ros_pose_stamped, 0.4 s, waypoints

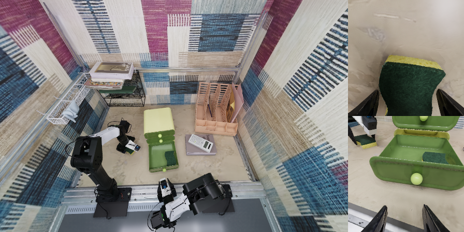R 51 5 52, 90 27 -34, 29 -96 1, 46. L 298 276 22, 0 1 -100, -91 42 0, 82. Camera -123 -54 893, 63 -2 -77, -3 -100 0
right_pose: {position: {x: 0.0506, y: 0.0046, z: 0.0518}, orientation: {x: -0.810, y: -0.125, z: -0.568, w: 0.081}}
right_gripper: {position: 0.0459}
left_pose: {position: {x: 0.2982, y: 0.2760, z: 0.0223}, orientation: {x: -0.539, y: 0.842, z: 0.003, w: 0.001}}
left_gripper: {position: 0.0818}

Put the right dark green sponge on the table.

right_pose: {position: {x: 0.0505, y: 0.0049, z: 0.0516}, orientation: {x: -0.809, y: -0.125, z: -0.569, w: 0.081}}
right_gripper: {position: 0.0457}
left_pose: {position: {x: 0.2857, y: 0.2753, z: 0.0580}, orientation: {x: -0.537, y: 0.844, z: 0.002, w: -0.001}}
left_gripper: {position: 0.0823}
